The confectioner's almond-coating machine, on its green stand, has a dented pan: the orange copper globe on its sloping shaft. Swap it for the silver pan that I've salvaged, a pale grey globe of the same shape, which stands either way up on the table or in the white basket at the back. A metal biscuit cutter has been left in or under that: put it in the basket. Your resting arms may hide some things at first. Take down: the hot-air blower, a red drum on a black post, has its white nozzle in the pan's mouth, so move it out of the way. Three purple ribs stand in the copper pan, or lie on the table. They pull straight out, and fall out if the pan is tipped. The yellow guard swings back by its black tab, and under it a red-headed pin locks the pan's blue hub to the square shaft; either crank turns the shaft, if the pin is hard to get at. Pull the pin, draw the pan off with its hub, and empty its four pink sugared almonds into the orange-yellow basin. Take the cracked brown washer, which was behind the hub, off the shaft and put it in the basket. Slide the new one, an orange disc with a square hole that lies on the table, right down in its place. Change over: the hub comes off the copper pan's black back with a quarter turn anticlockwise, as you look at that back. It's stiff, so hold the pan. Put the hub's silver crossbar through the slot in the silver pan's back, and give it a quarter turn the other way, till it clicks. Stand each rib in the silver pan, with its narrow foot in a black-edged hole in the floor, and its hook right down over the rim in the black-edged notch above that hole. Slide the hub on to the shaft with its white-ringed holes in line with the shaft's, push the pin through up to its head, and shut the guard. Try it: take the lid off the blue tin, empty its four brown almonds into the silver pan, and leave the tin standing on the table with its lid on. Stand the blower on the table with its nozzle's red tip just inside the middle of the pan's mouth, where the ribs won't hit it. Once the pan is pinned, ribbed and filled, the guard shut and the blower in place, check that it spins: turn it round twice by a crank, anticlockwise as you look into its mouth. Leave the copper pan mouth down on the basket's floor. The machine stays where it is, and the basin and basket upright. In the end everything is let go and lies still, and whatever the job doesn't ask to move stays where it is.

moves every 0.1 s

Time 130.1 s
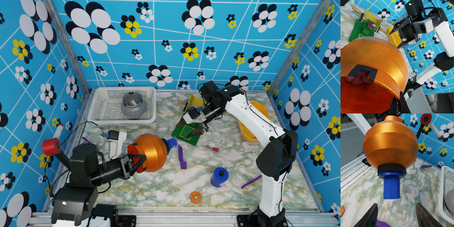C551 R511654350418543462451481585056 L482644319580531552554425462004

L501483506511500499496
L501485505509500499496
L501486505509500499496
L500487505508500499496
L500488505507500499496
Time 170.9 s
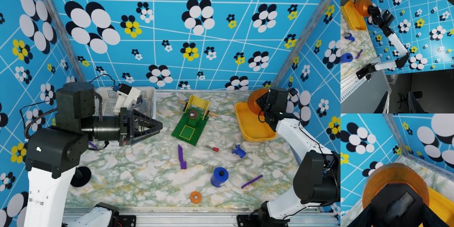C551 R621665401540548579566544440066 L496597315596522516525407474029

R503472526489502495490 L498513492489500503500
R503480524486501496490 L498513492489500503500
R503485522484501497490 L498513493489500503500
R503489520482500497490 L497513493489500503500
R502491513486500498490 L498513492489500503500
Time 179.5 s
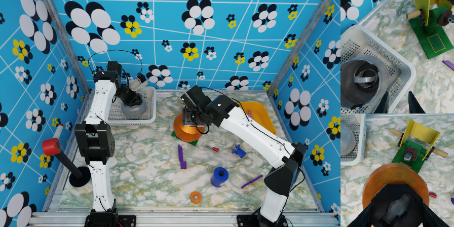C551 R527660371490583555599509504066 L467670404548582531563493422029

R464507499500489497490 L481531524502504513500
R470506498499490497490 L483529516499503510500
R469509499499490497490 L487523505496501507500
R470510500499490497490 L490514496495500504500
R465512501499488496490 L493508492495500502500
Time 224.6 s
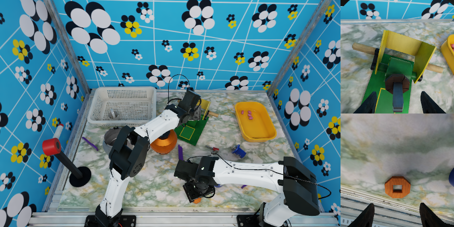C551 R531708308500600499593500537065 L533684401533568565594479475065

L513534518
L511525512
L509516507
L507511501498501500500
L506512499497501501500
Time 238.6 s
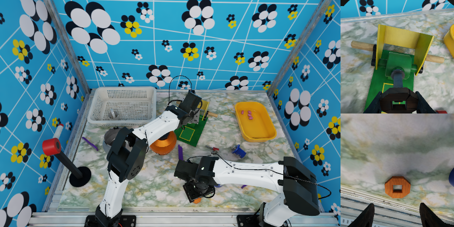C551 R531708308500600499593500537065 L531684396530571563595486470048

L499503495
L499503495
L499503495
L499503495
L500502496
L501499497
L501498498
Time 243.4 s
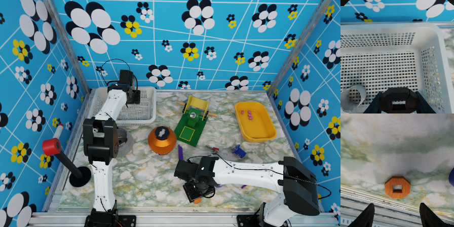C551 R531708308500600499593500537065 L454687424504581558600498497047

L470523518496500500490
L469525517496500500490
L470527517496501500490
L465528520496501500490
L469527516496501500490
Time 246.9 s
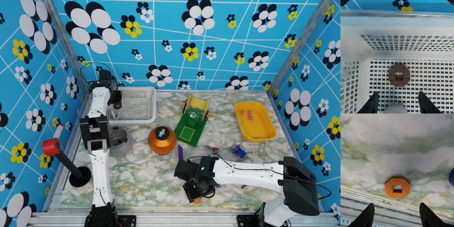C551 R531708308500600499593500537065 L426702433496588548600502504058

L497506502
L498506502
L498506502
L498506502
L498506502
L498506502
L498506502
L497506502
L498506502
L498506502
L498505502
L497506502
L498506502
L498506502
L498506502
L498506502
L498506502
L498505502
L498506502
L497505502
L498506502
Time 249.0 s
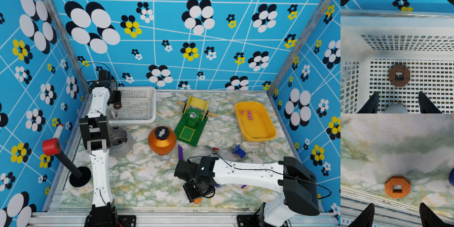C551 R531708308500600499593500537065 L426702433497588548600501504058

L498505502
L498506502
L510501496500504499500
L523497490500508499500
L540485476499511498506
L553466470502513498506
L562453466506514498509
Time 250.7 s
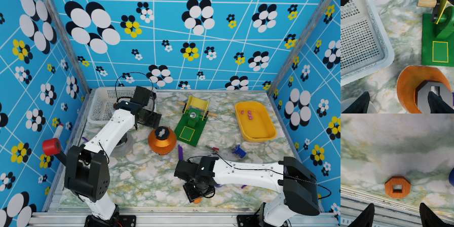C551 R531708308500600499593500537065 L483678380521585548592499462085

L549504450506508499500
L531505470504503499500
L513503491503499499500
L501498508503496499500
L497499509503496499500
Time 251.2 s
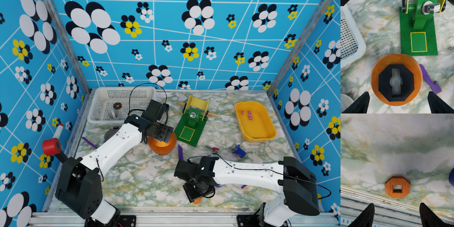C551 R531708308500600499593500537065 L494679368525584549589500455085

L496498506502497500500
L495497504502497500500
L495497503
L496497503
L496499503
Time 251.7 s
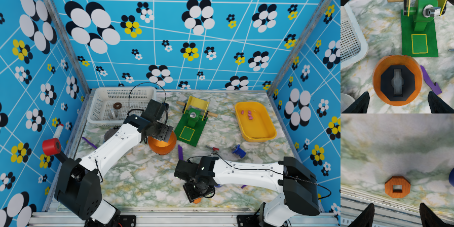C551 R531708308500600499593500537065 L494678368524583550590500456085

L497501503
L497501503
L497501503
L497501503
L497501503
L497501503
L499501502
hold
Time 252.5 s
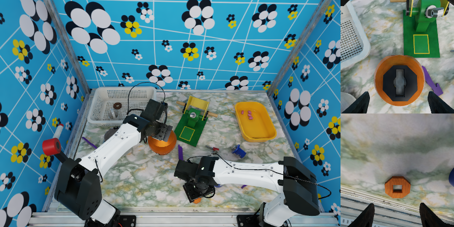C551 R531708308500600499593500537065 L493678368523583551590501457085

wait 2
L503510504
L505518506
L506524507
L506526508
L507527508
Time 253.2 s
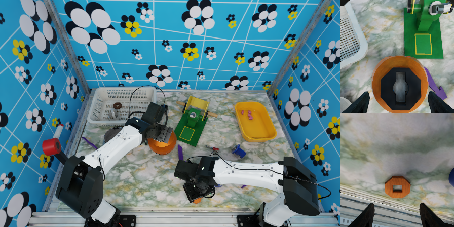C551 R531708308500600499593500537065 L493683370523582552591501458085

L508526508
L507518506
L506512505
L503505502
L502503500
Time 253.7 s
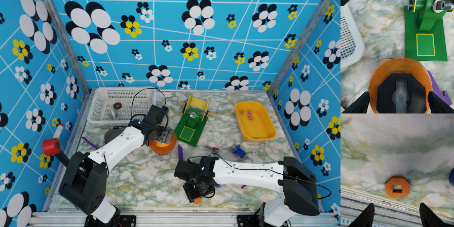C551 R531708308500600499593500537065 L494687371524582552591500458085

L502504498
L502504498
L502504498
L501504499
L501504498499502501460
L501504498499502501460
L501504498499502501460
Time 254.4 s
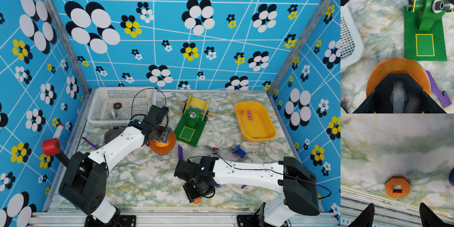C551 R531708308500600499593500537065 L494687371524582552591500458066

L501504498499501501460
L501504498499501501460
L501504498499501501460
L503484502502501500490
L505465506504501498490
L505466506504501498490
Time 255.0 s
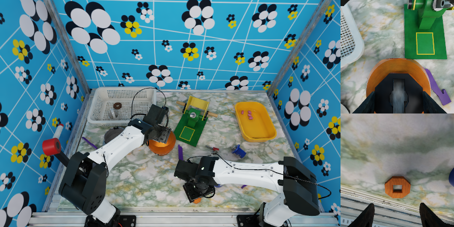C551 R531708308500600499593500537065 L494686370523583550591501458066

L506467508506501497490
L508471511508501496490
L508473511508501496490
L509471513509501496490
L510471514509501495490
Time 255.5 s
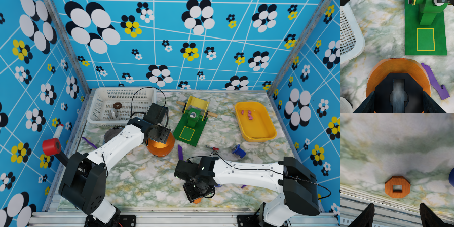C551 R531708308500600499593500537065 L493686369521585548591501458066

L510470515510501495490
L510470515510501495490
L511470515510501495490
L511470515510501495490
L510470515510501495490
L510470516510501495490
L510470516510501495490
L510469515510501495490
L511469515510501495490
L511470515510501495490
L510469516510501495490
L510469516510501495490
L510469516510501495490
L511470516510501495490
L511470516510501495490
L511470515510501495490
L510471515510501495490
L510471516510501495490
L510471516510501495490
L514447525515502492490
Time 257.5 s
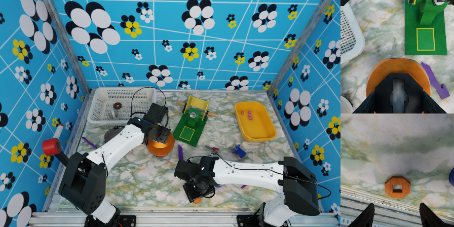C551 R531708308500600499593500537065 L493686369521585548591501458066

L518424534520503490490
L518427533520503490490
L515425533520502490490
L511432527516502492490
L504423529513502493490
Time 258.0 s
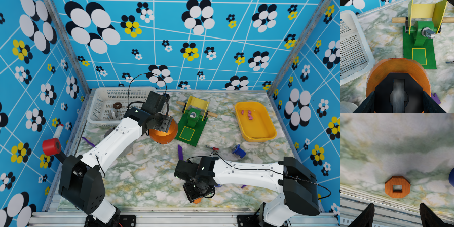C551 R531708308500600499593500537065 L496668376526578557591501458066

L500413535512501494490
L501431529511502494490
L492443533508501496490
L484454536504501497490
L480463544503500497490
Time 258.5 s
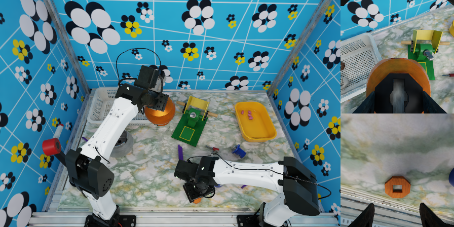C551 R531708308500600499593500537065 L490649389526575561592500461066

L478467545505499496490
L479472539506500497490
L491475526506503496490
L491477527507503496490
L488477529508503496490
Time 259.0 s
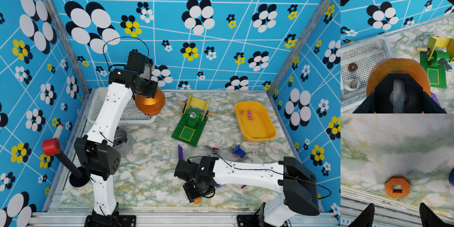C551 R531708308500600499593500537065 L480647401522577560594500467066

L482476537509502495490
L485476532510502496490
L482479530510501497490
L482482527510502497490
L479482531511502497490
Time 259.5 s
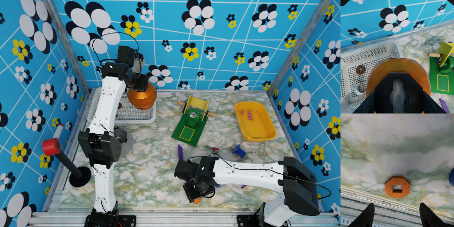C551 R531708308500600499593500537065 L469649411520577561596498471066

L484481528511502497490
L485488529511502499490
L488495529511503500490
L487501532512503501490
L490499533512503500490
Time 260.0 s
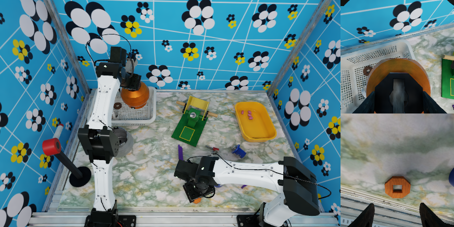C551 R531708308500600499593500537065 L460655418516578560597500474066

L492505536513502501490
L496507537514502501490
L498510539515502501490
L499505536516502500490
L500499535517502500490
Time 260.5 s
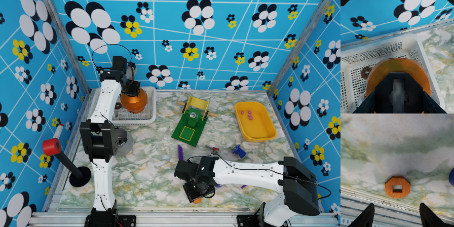C551 R531708308500600499593500537065 L457671423514580558597502474066

L500496532517502500490
L501494528517502500490
L501489525516502500490
L501483523516502499490
L502470523517502499490
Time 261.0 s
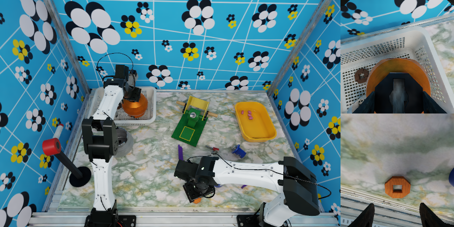C551 R531708308500600499593500537065 L457682425513580558597502474066

L502465523518502499490
L501476517512502499518
L501489511506502500518
L499481503504502500517
L498476493501502500500
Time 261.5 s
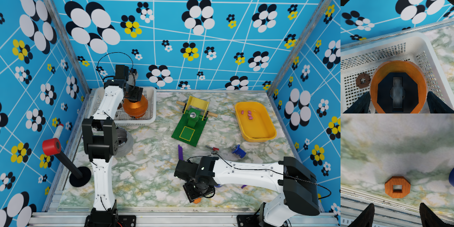C551 R531708308500600499593500537065 L457681427514578561597503474083

L497466488
L496456484
L498459487
L500467491
L501480494
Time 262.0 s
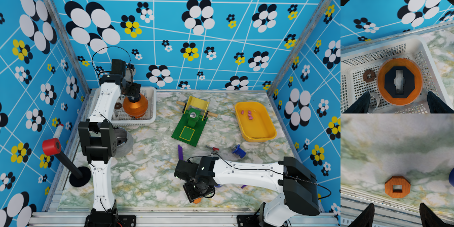C551 R531708308500600499593500537065 L455672424513578561597504475083

L501490496
L502497494498502500500
L502500493497501499500
L502503492496501499500
L502504492496501499500
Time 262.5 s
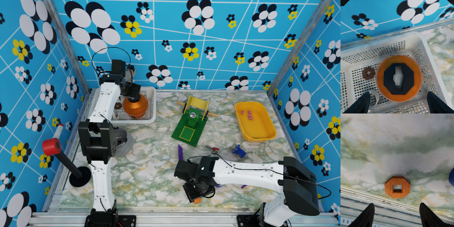C551 R531708308500600499593500537065 L455673423513580559597503475083

L503506492496501499500
L503508492495501499500
L503509492495501499500
L503509492495501499500
L503508493496501499500
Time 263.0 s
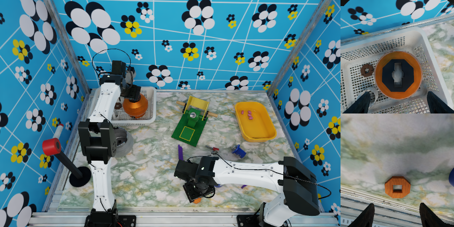C551 R531708308500600499593500537065 L455675421513582556597502475083

L503507494496501499500
L503505495497501499500
L503502497
L503502497
L503502497
L503502497
L503502497
L503502497
L503502497
L503502497
L503502497
L503502497
L503502498
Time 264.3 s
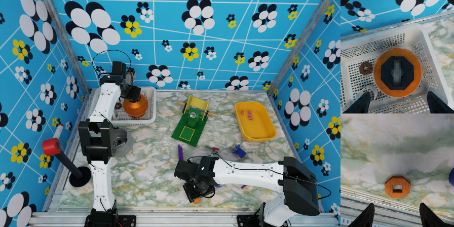C551 R531708308500600499593500537065 L455676420513583555597502475083

L503501498
L503501499
L503500500
L503500500
L503500500
L503500500
L503500500
L503500500
L503500500
L503500500
L503500500
L502500500
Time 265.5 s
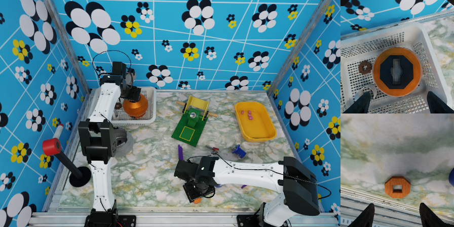C551 R531708308500600499593500537065 L455676420513583554597501474083

hold
hold
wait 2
R499508500
R499517500500501499500
R500524501
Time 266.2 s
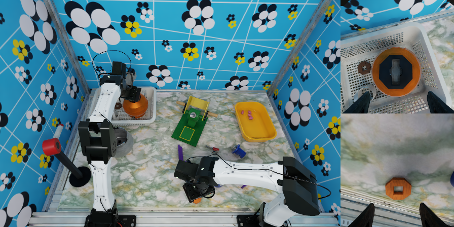C551 R531709308499600499593501537065 L455676420514583554597501474083

R501529502500502499500
R501530503
R499529503501502501500
R497520503
R497513503
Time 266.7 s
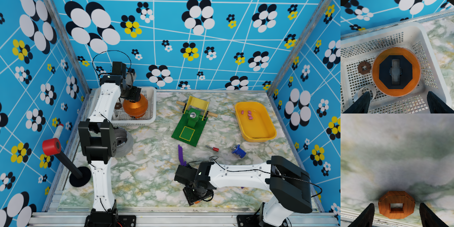C551 R532718308500600499593500537065 L455676420514583554597501474083

R497506502
R500505501
R502505500
R503505500
R503505500
R503505500
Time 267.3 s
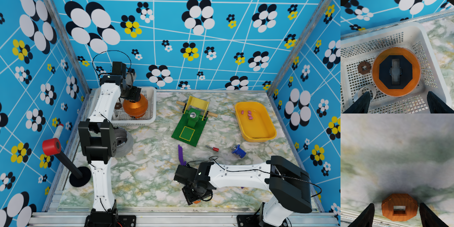C551 R531718308499600500593502536065 L455676420514583554597501474083

R503505500500500498460
R503505500500500498460
R502505500500500498460
R503505500500500498460
R503504500500500498460
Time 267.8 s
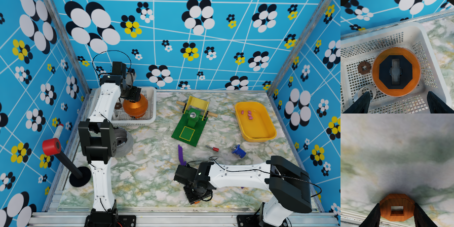C551 R531718308499600500593502536047 L455676420514583554597501474083

R501485502500501499490
R499465503
R498450518505505499490
R497440532510508500490
R502451541513510498490
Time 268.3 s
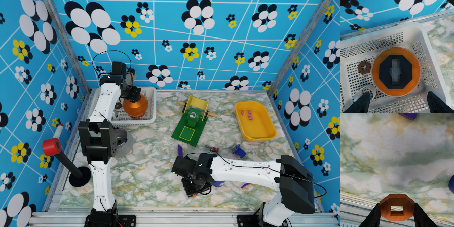C551 R527705314497600505595502532047 L455676420514583554597501474083

R507465543513511494490
R508475542513511493490
R507484532510509493490
R505487534510509494490
R504487537511509494490
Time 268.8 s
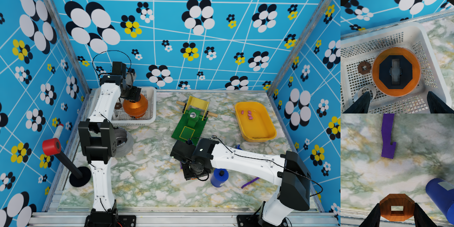C551 R528696328502598518598495520047 L455676420514583554597501474083

R501483544513510495490
R501486537512509496490
R501486537512509496490
R501485539513510495490
R500483546514511495490
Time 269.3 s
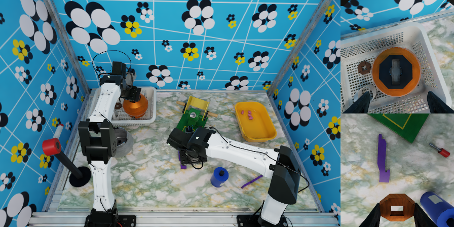C551 R526690342507595531599490507047 L455676420514583554597501474083

R501486538512509496490
R503486538512509496490
R503485539513510495490
R501483546515511496490
R502487537512509496490
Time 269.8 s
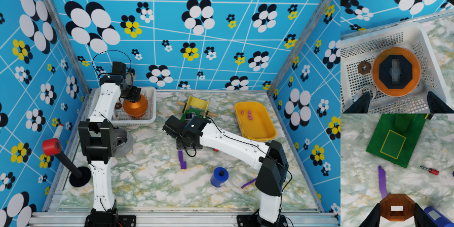C551 R525684357513589543599489494047 L455676420514583554597501474083

R504487537512509496490
R503486540513510495490
R502484547515511496490
R503488538513509496490
R506490537513510496490
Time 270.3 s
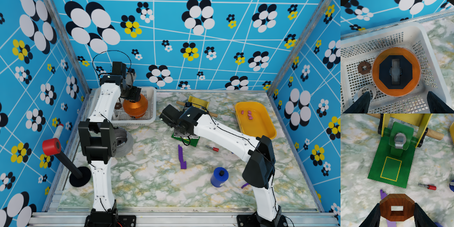C551 R525680371520583553598488482047 L455676420514583554597501474083

R505490540514510496490
R504489548515511496490
R506492538512509496490
R508498534510507496490
R508502529508505497490
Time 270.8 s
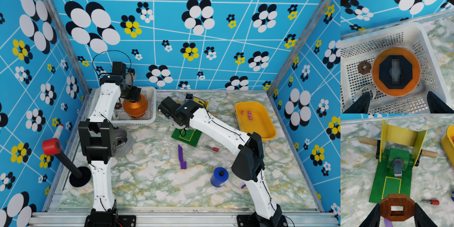C551 R526678384527575560595488471047 L455676420514583554597501474083

R505503530508504498490
R504507527506503498490
R503509521505502498490
R502509515503501498490
R502509512503500498490
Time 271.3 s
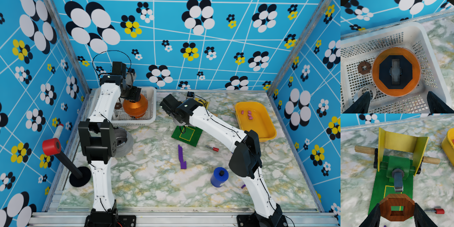C551 R527681390529574561594490468047 L455676420514583554597501474083

R503509510502500497490
R504511510502500497490
R503509511502500498490
R504510511502500498490
R503507510
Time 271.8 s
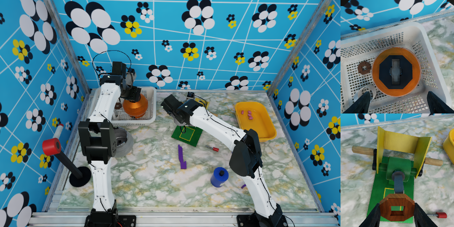C551 R528683392529573561594489468047 L455676420514583554597501474083

R502506508
R501504506
R500504505
R500503503
R500501503
R500501503
R500501503
R500501503
R500501503
R501501503
R501501503
R501501503
R501501503
R501501503
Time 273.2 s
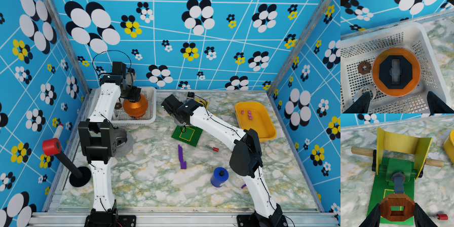C551 R528684392530573562594489468047 L455676420514583554597501474083

R501501503
R500501503
R499501502
R499500502
R499498502
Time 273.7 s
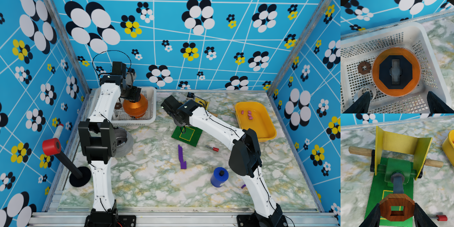C551 R529685393531572562594487468047 L455676420514583554597501474083

R499498502
R498498501
R498498501
R498498501
R499498501
R499498501
R499498501
R498498501
R498498501
R499498501
R499498501
R499492500502499500490
R498487499503498500490
R499484498504497500490
R500481496504497500490
R500482495503497501490
R499479495503498502490
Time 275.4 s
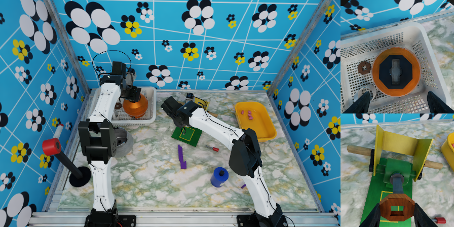C551 R529685393532571563594484470047 L455676420514583554597501474083

R500482498503499503490
R501486500502499503490
R501488501502499503490
R502489502502499503490
R502492502502499503490
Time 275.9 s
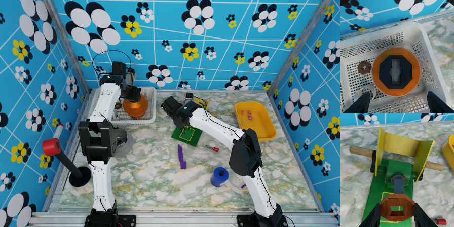C551 R529685393531570564594484471047 L455676420514583554597501474083

R502492503502499503490
R503492504502500503490
R503492504502500504490
R503492503502500504490
R503492503502500504490
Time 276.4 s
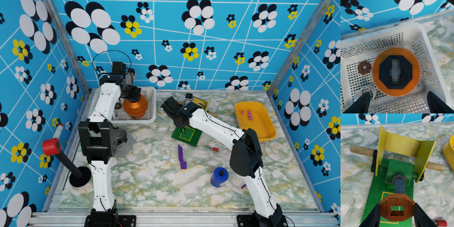C551 R529686393531570564595484472047 L455676420514583554597501474083

R503492503501501504490
R503492503501501504490
R503492503501501504490
R503491502501501504490
R502491500501500504490
R502491500501500504490
R503491500501501504490
R503491500501501504490
R503491500501500504490
R503491500501500503490
R503491500501500503490
R503491500501501503490
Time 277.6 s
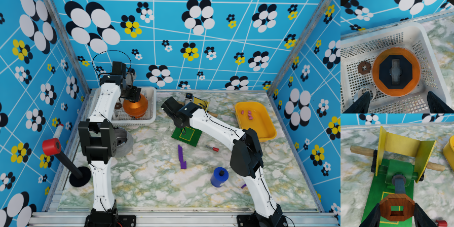C551 R529686393531570564595484472047 L455676420514583554597501474083

R503491500501501503490
R503491500501501503490
R503491500501500503490
R503491500501500503490
R502491500501500503490
R503491500501501503490
R503491500501501503490
R502491500501500503490
R503491500501500503490
R503491500501500503490
R503491500501500503490
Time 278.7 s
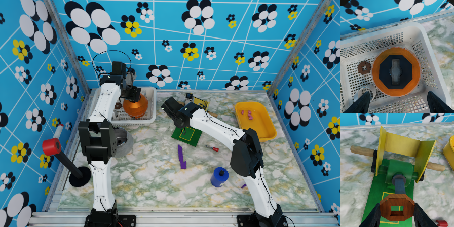C551 R529686393531570565595485472047 L455676420514583554597501474083

R503491500500500503490
R502491500500500503490
R502491500500500503490
R502491500500500503490
R503491500500501503490
R503491500500500503490
R502491500
R502491500
R502491500
R502491500
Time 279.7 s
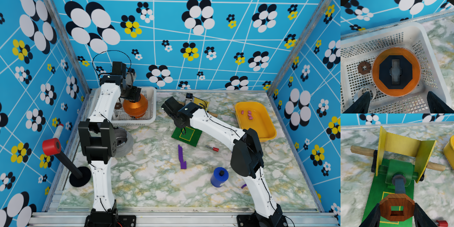C551 R529686393530570565595485472047 L455676420514583554597501474083

R502491500
R502492500
R501493499
R498495498
R497496497
